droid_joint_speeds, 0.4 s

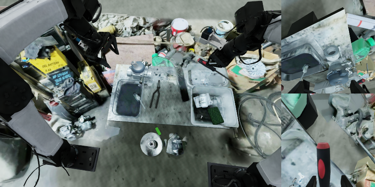R joints 6 118 92 -51 -15 -45, 436 -219 63, 19 28 -94, 79 -61 -2, 34. L joints -9 113 100 -75 22 -78, 371 185 130, -2 -38 -93, 93 -35 12, 65. Camera 57 3 562, 38 11 -92, 12 -99 -7

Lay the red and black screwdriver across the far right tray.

[-0.12, -0.17, 0.18, -0.38, -0.02, -0.13, 0.63, 0.00, 0.00, 0.00, 0.00, 0.00, 0.00, 0.31]
